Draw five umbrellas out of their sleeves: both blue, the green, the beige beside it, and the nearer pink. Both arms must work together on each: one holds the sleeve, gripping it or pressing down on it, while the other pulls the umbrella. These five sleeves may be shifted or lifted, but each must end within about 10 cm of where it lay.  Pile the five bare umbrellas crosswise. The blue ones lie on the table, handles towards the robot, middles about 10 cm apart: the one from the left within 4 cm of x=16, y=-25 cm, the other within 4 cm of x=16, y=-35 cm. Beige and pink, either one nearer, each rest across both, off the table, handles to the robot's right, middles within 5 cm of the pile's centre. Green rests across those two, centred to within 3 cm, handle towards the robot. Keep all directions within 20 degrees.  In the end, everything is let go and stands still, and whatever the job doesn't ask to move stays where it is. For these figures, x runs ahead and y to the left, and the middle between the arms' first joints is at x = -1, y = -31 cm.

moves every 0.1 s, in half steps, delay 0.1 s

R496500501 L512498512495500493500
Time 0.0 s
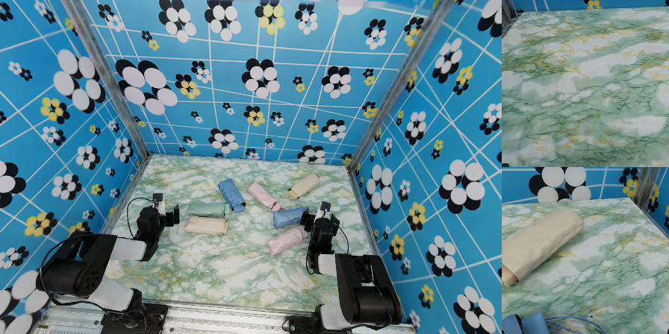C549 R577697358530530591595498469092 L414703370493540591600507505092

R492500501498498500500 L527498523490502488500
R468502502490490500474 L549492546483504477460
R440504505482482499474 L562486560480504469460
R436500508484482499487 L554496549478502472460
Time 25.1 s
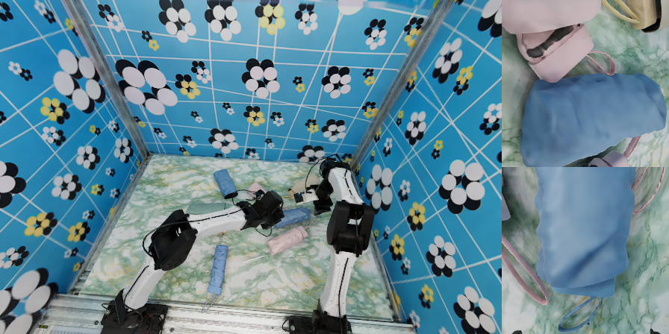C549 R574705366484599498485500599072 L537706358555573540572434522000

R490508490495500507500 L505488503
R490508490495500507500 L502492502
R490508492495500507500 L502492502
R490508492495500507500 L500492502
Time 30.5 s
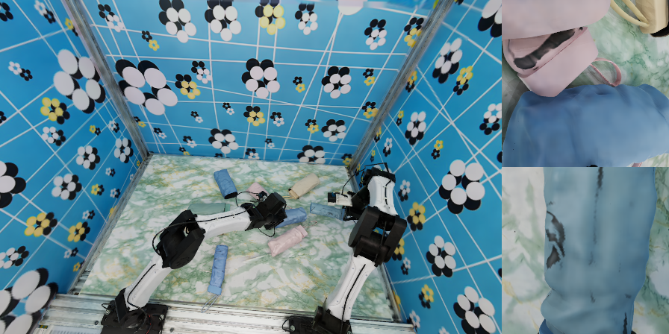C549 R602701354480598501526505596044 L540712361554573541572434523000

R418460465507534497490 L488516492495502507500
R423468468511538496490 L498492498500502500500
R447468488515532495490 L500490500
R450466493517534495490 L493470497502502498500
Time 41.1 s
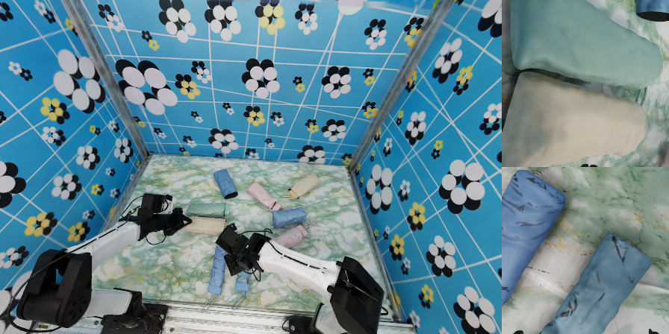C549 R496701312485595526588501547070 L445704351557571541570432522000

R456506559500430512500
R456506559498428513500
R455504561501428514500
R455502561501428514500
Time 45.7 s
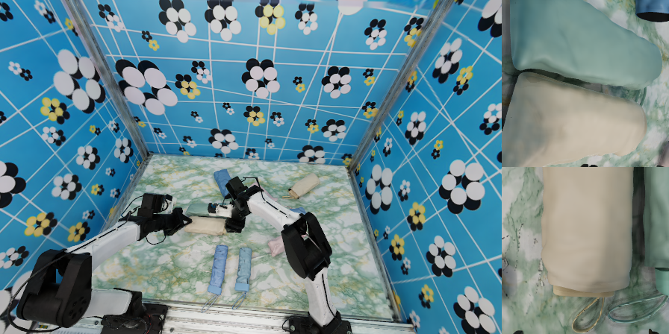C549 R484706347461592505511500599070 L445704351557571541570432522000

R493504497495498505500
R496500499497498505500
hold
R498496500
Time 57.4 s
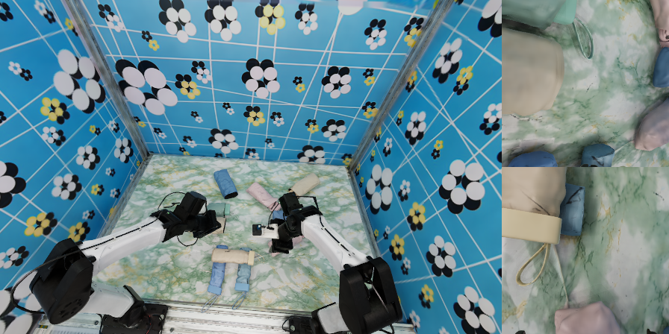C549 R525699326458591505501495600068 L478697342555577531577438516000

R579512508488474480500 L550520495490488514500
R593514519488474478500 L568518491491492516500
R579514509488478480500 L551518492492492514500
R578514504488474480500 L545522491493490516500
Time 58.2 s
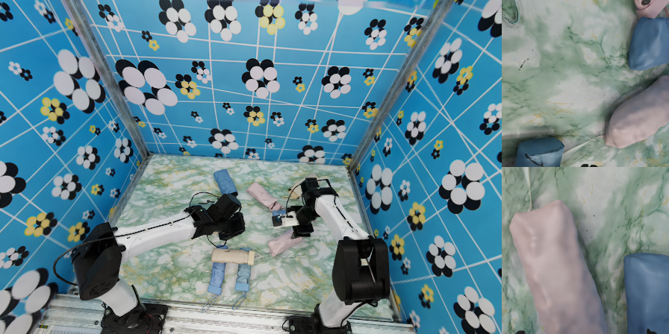C549 R546698339469595502483492598068 L501696338551582526581444516000

R570520493483478483500 L538534495493488516500
R573520496483480483500 L542536494495490515500
R568520495481482485500 L537538491495492515500
R557520489481484485500 L525534493495492515500
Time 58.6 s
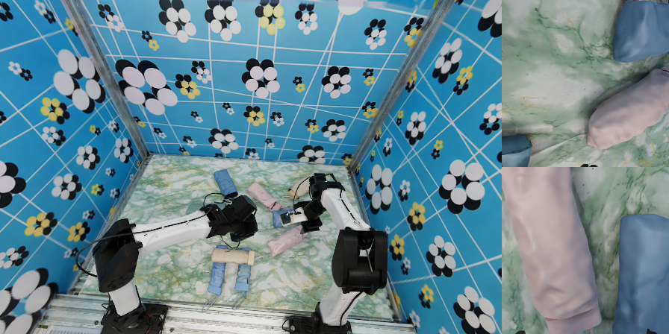C549 R555699343474597502475492597068 L511696336549584524583447517000

R544524484480486490500 L514536499496490513500
R535528479480490492500 L509540502498490513500
R530528476480492492500 L502544502498490513500
R528528476480494492500 L505542503498492511500
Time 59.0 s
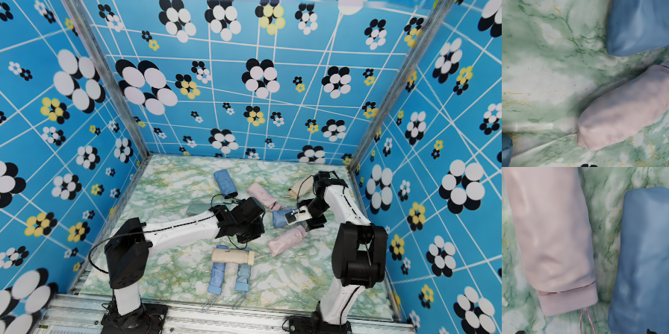C549 R559700345477597500470493595068 L515698335547585523584449518000

R528528478480494494500 L505538503500492510500
R529528480482496493500 L507536505500492508500
R527528483482496493500 L507536503500492508500
R523524483484496493500 L503532504500492508500
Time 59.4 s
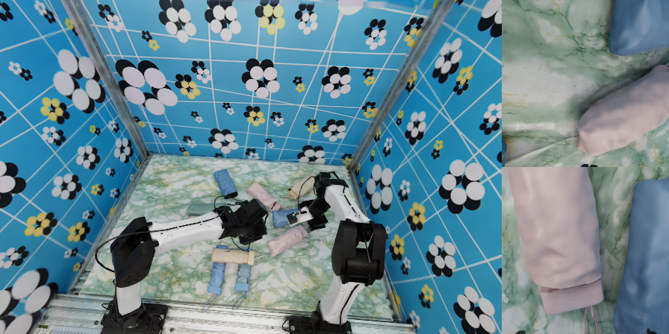C549 R561702345478598499469494595068 L517700335546586522585450518000

R521522482485496495500 L499530504501492508500
R519518482485498495500 L497526507501494508500
R519516480485498495500 L497526507501494508500
R517518481485498495500 L497524507501494508500
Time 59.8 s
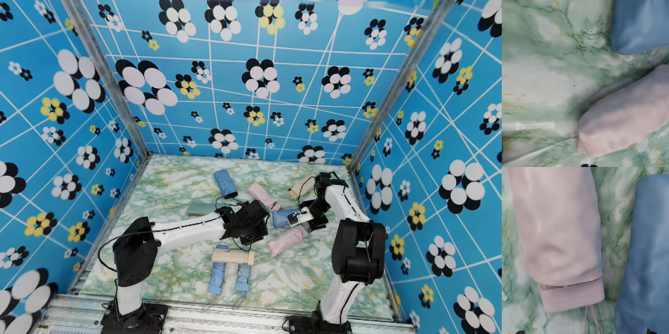C549 R561703345478598498468495595068 L517701335546586522585450519000

R517518481485498495500 L495526505501492508500
R517516481485498495500 L495528505501492508500
R516516479485498495500 L493528505501494508500
R516518479483498495500 L495528505501494508500
R516518479483498495500 L494528503500494508500
R516518479483498495500 L495528505500494508500
R516516479485498495500 L494528503500494508500
R516516479485498495500 L493528503500494508500
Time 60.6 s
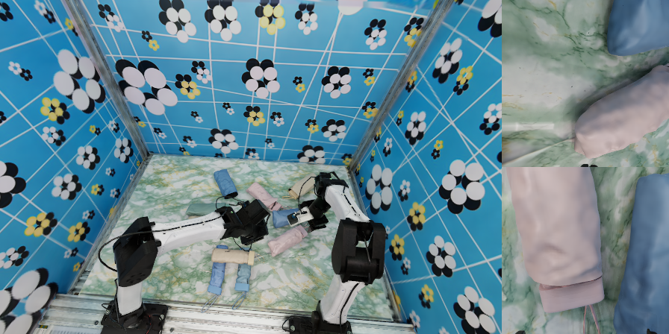C549 R562703346479598498468495595068 L518700335546586522585450519000

R514514479485498495500 L493528503500494508500
R512510479485498497500 L493528503500494508500
R512510479485498497500 L493528503500494508500
R510510478485500497500 L493528503500494508500
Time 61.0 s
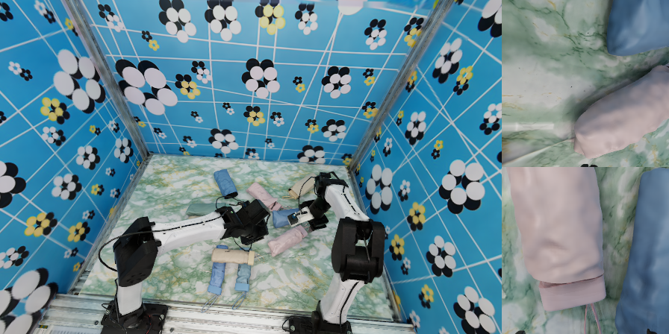C549 R562704346479598498468495594068 L518700335546586522585450519000

R510510476485500497500 L493528503500494508500
R510510476485500497500 L493526503501494508500
R510510476485500497500 L494518503501494506500
R510510476485500497500 L496510501
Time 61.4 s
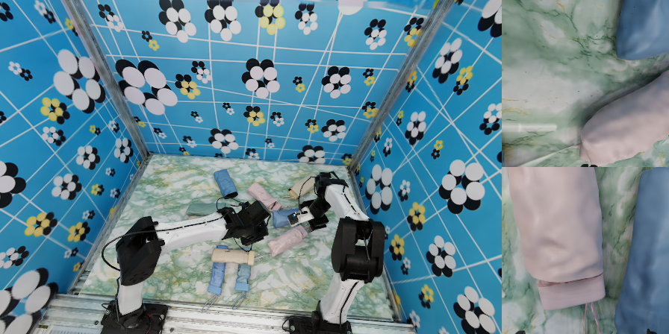C549 R562704346479598498468495594068 L517703335543587523585452520000

R510510476485500497500 L498506500
R508508480487500498500 L498506498
R506504487492500500500 L498506498
R503500493 L498506498
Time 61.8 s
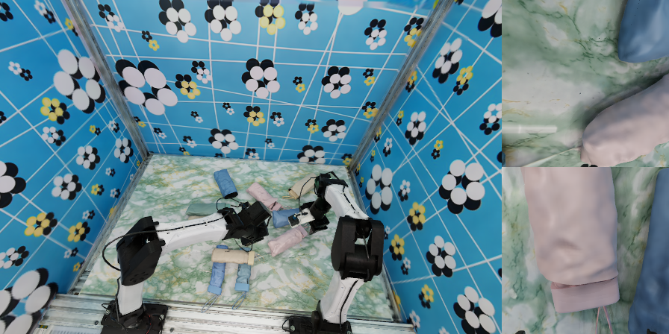C549 R563705344480598492468501595068 L517703335543587524585452521000

L498506498
L498506498
L498506498
L498506498
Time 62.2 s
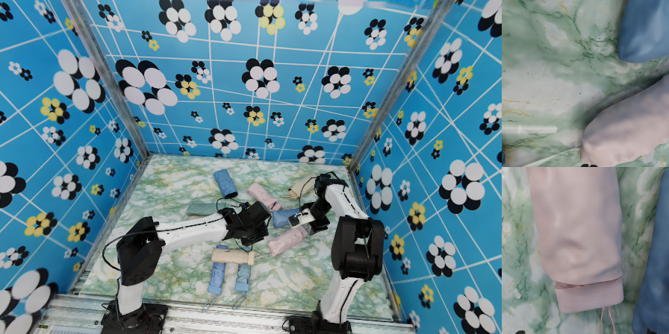C549 R563705343480598492468501595068 L517703335543587524585452521000

L498506500
L498504500
L498504498
hold
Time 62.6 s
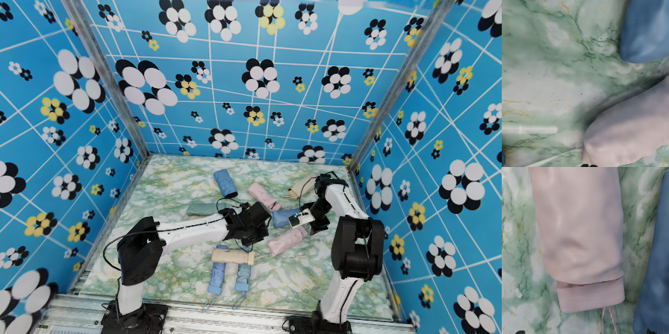C549 R564705343480598492468502595068 L517704335542587524586453521000

hold
R498510498500498498500
R493520497
R486536492501496496500
R482554489503496493500
R478562490503496493500
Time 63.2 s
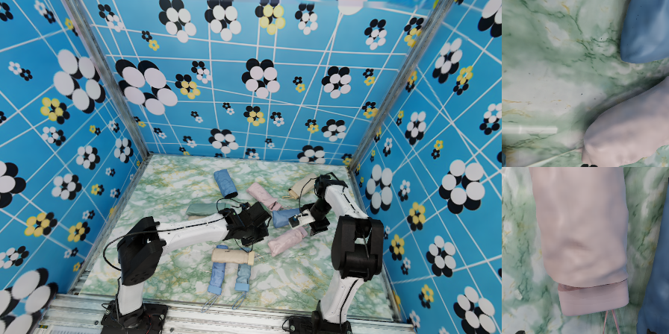C549 R564707342481598491467503594068 L517704335542587524586453521000

R473560499507498495500
R479544508509500496500
R484536503506502497500
R489524498
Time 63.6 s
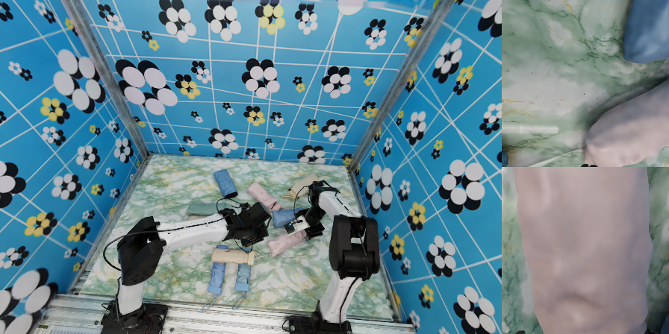C549 R561715341484598492465502593068 L517704335542588524586453521000

R492516500
R494512499502502500460
R491512498502502500460
R491512496500502500460
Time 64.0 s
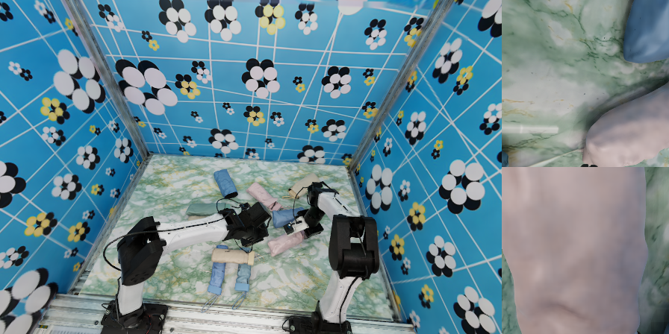C549 R561716342484598493465501594048 L517704335542588524586453521000

R491512496500502500460
R491512496500502500460
R491512496500502500460
R491510496
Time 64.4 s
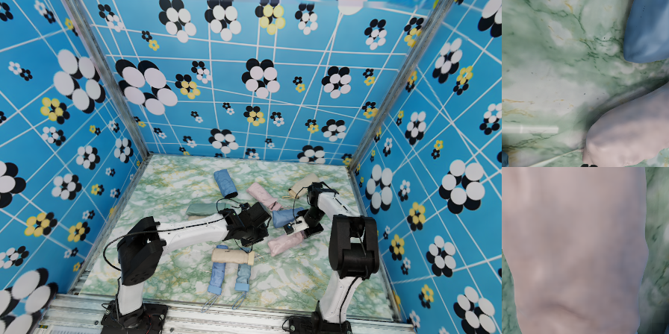C549 R561716341484598493465501594046 L517704335542588524586453521000

R493510493
R486502488500514500490
R480494481500526500490
R469492475500538500490
R458488473500548500490 L502500502
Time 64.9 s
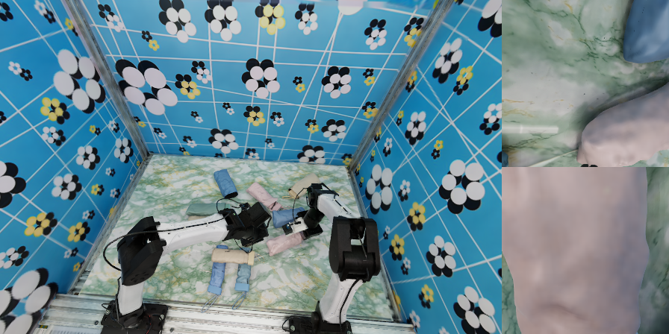C549 R559716340484599493472502596046 L517704335542588524586453521000

R455488476500552502490 L507514503
R454488482502554502490 L513526502
R466490492505544503490 L510548498498500502500
R476490501507534503490 L503566493495500507500
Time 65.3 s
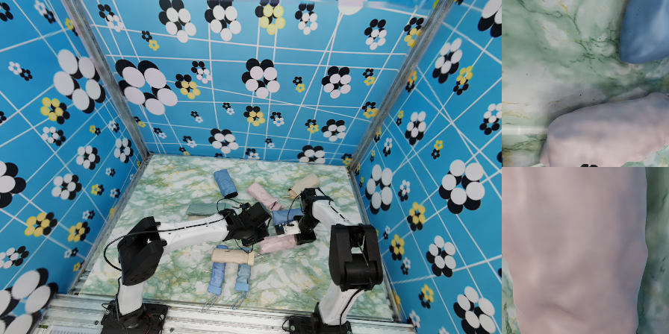C549 R553716335484599495493504600046 L518705335543587525585452521000

R485490509507522503490 L479578486489500516500
R490490510507512503490 L463578478486500523500
R492490512507506503490 L464562480488500521500
R496488511509504502490 L457564478486500523500
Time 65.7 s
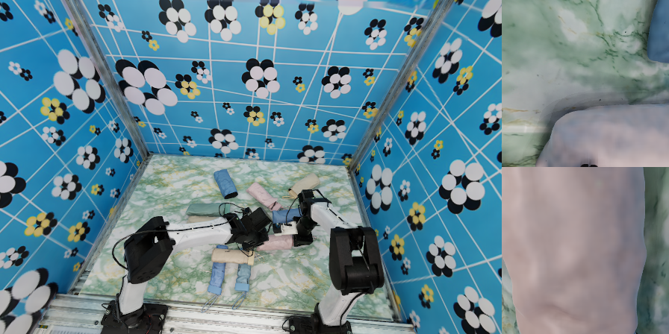C549 R551716334484599496503505600046 L517712334540589523587455521000

R500486512509504502490 L452572474484500525500
R527484513509504502490 L452570474484500525500
R554482514507506503490 L452570474484500525500
R578482514509506502490 L452570474484500525500
R592482515508504500490 L452570474484500525500
R576482514508500500490 L452570474484498525500
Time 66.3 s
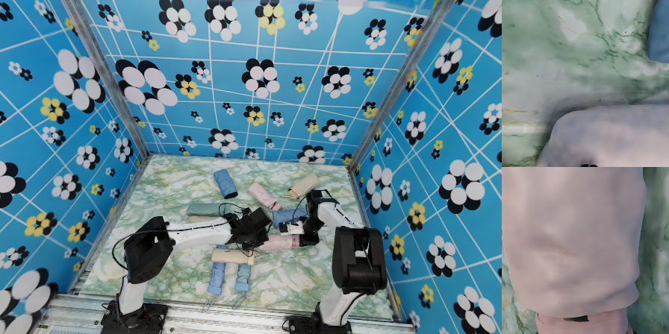C549 R559715334482598496507505600046 L517712334540589523587455521000

R574482515508500499490 L452570474484498525500
R578484514508500499490 L452570472485500527500
R568486514506500499490 L452570472485500527500
R573486509506502499490 L452570472485500527500
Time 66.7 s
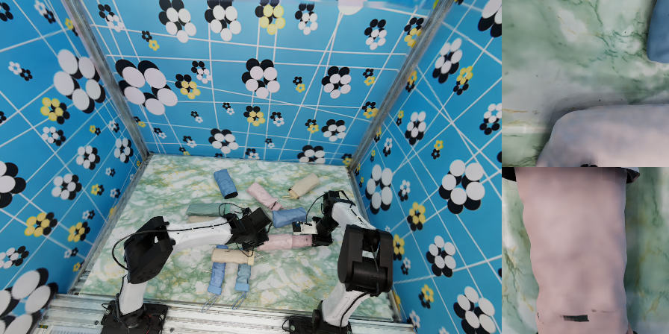C549 R571715334482598497511504599046 L517712334540589523587455521000

R578484506506502499490 L452568474484500525500
R566484504506502499490 L452568474484500525500
R562476503506502499490 L452570474484500525500
R551466501506500499490 L452570474485500527500
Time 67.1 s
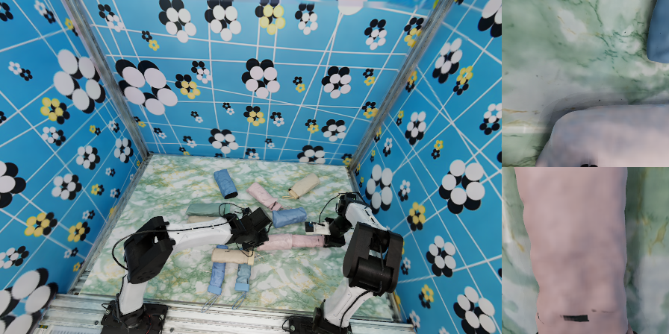C549 R583715333483599499515504599046 L517712334540589523587455521000

R535438502506498501490 L452570472485500527500
R520414500 L452570474485500527500
R506398499 L452568474484500525500
R484390491 L457564478486500523500
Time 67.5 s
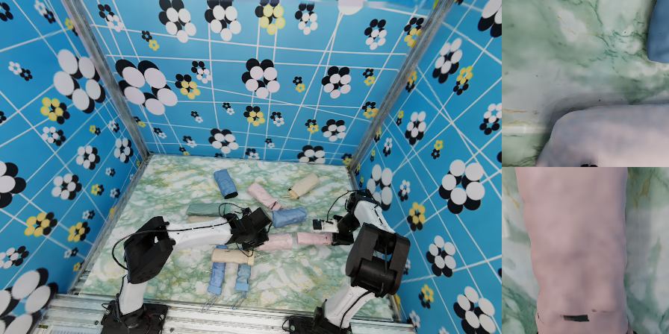C549 R589708334484599500516503599046 L517712334540589523587455521000

R467388478 L461560479486500523500
R456394472501498506490 L464556480488500521500
R436418465 L477538488490500514500
R420442462 L491518496495500507500
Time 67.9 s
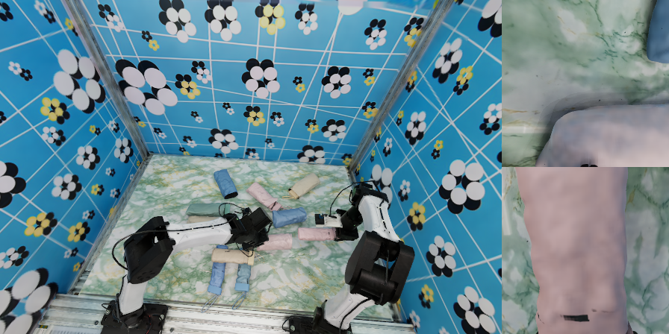C549 R586697332484599500515502599046 L517712334540589523587455521000

R406458457501502506490 L505500503500500500500
R427470461501504506490 L505498503
R430476464501506506490 L503478504500500498500
R427480467503508506490 L501456504
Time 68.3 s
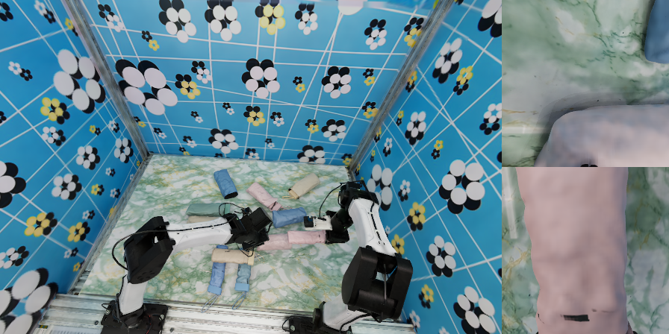C549 R575693327484599499513503599046 L518712334541588523587455521000

R414482463505506507490 L499434504501500496500
R430480475507506507490 L499432504
R433480478509508506490 L478436514503500493500
R427482479509508506490 L458446526
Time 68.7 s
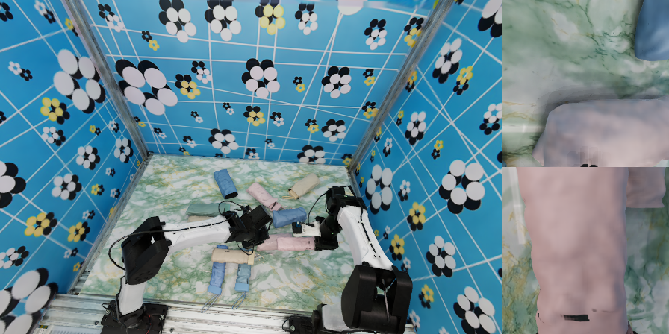C549 R564692321484599498513504599046 L517707334541588523586454521000

R411484472507506507490 L441454532
R431482480507508507490 L446470526
R434482484508510509490 L442482525
R429484481508510509490 L436490526498506502500
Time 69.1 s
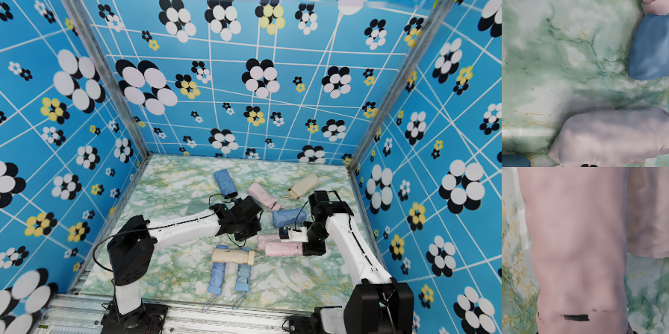C549 R552692316485599497513505599046 L509701341542587526585452523000

R414484474510508508490 L424490531498506500500
R429484481510508508490 L440484530
R432484484510512508490 L442480529500508498500
R428484485510512508490 L440482530500510498500
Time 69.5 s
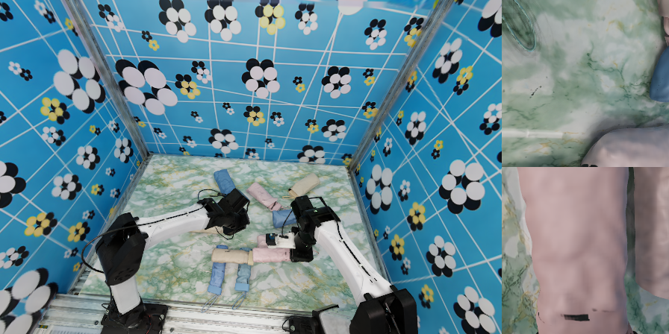C549 R542692311485599497512505599046 L499702346541588526585453525000

R415484479510510508490 L429488532500510498500
R432484484510510510490 L440488526500508498500
R435484488510512510490 L442486525500508498500
R428486487510512510490 L442484527500510498500
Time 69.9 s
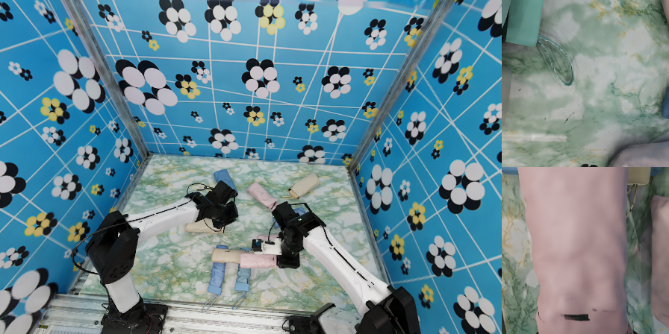C549 R531692306485599497512505599046 L489701352540588526585454525000

R413484482510508510490 L430486529500510498500
R429484489510508510490 L441488523500508498500
R429492493508512511490 L441488521500510498500
R424500496510512510490 L441486523500510498500
